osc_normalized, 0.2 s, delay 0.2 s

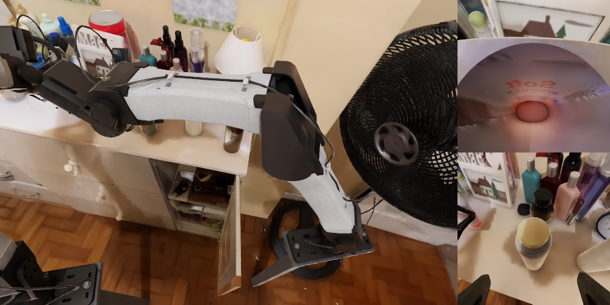R 349 113 159, 81 -5 -58, -7 -100 -1, 91. L 514 297 82, 69 -21 -69, -27 -96 2, 91. Camera -82 5 557, 55 -18 -82, -18 -98 9

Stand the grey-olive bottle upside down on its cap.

[0.094, 0.001, -0.057, 0.002, 0.000, 0.005, -0.99, -0.075, 0.021, 0.058, 0.000, 0.006, 0.016, -1.00]
